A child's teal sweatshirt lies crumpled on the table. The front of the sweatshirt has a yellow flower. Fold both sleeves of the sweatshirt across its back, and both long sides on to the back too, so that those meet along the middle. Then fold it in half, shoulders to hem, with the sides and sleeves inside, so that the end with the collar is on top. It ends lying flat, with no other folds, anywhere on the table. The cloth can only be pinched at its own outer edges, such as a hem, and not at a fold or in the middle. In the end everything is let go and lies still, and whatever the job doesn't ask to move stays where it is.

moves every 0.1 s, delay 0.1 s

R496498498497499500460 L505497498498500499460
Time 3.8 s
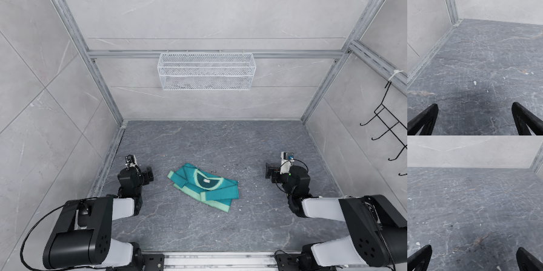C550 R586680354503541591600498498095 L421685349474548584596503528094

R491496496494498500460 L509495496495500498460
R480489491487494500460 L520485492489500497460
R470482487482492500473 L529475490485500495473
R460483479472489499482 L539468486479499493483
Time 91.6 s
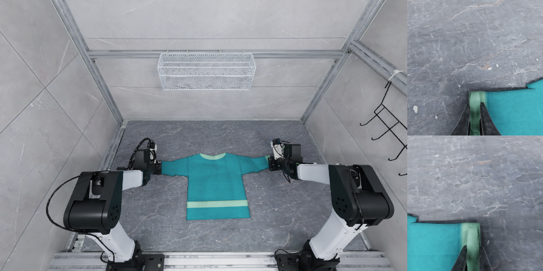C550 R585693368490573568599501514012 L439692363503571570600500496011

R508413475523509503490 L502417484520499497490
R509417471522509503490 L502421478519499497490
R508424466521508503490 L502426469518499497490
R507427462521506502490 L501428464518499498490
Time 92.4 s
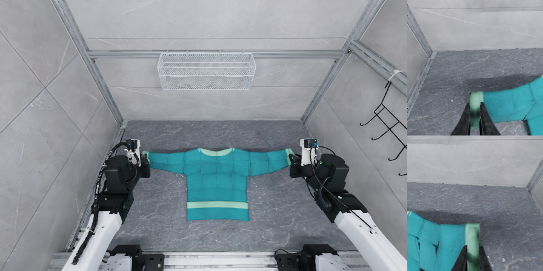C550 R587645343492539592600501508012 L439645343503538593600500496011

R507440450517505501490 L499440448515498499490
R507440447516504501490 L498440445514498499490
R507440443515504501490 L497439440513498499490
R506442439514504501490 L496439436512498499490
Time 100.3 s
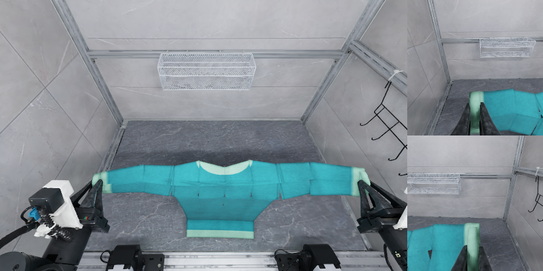C550 R590594291498504600600500502012 L439594291501505600600501499011

hold
hold
hold
hold
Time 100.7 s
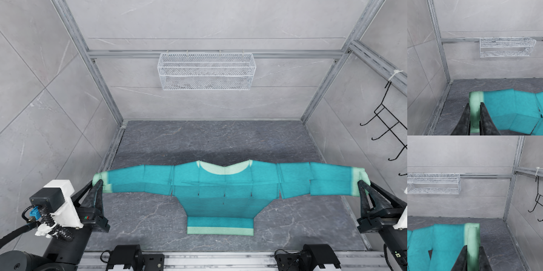C550 R590594291498504600600500502012 L439594291501505600600501499011

hold
hold
hold
hold
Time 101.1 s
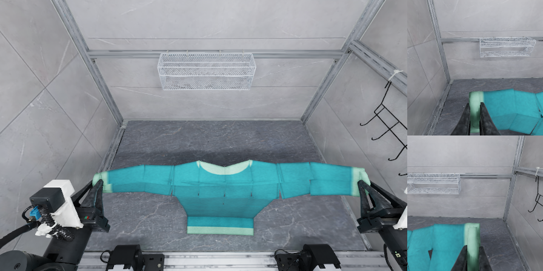C550 R590594291498504600600500502012 L439594291501505600600501499011

hold
hold
hold
hold
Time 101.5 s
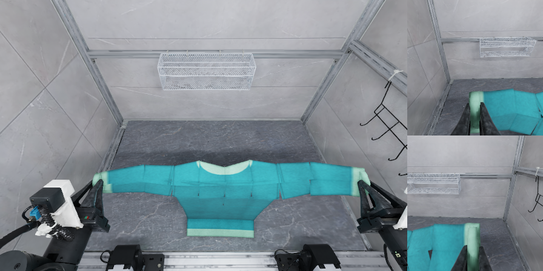C550 R590594291498504600600500502012 L439594291501505600600501499011

hold
hold
hold
hold
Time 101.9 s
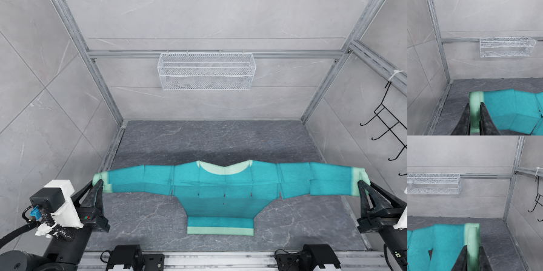C550 R590594291498504600600500502012 L439594291501505600600501499011

hold
hold
hold
hold
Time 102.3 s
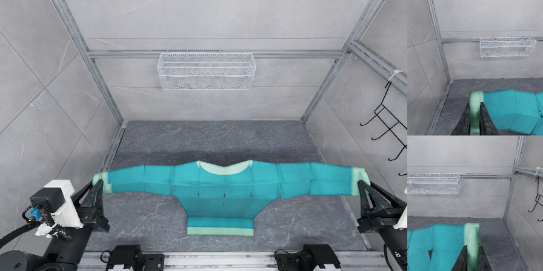C550 R590594291498504600600500502012 L439594291501505600600501499011

hold
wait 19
R499502505502500500490 L500503506501500500490
R498504511 L499506512502500499490
R499512522 L499514524
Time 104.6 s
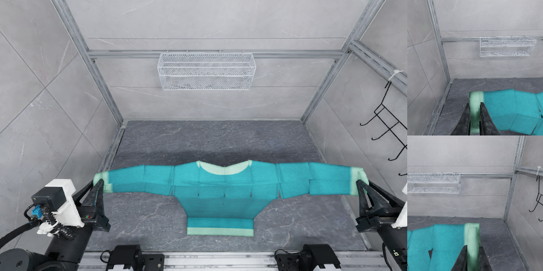C550 R590595292498505600600500502012 L438596292501507600600501499011

R500514529504500501490 L499515530504500499490
R500523541503500501490 L500521539504500499490
R500528548502501500490 L499524545504500499490
R502533555499502500490 L499530553501500499490
